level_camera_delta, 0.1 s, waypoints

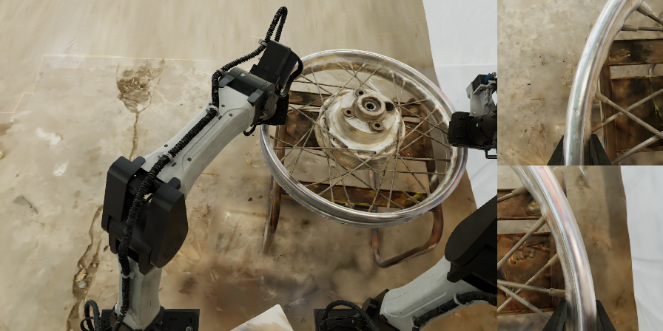R 465 615 375, 12 91 40, 98 -5 -18, 24. L 36 608 441, 12 86 50, 98 -4 -18, 20. Camera 1059, 0 90 44, 100 1 0

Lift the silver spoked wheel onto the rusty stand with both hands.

R499481534509498500476 L505472523510497500480
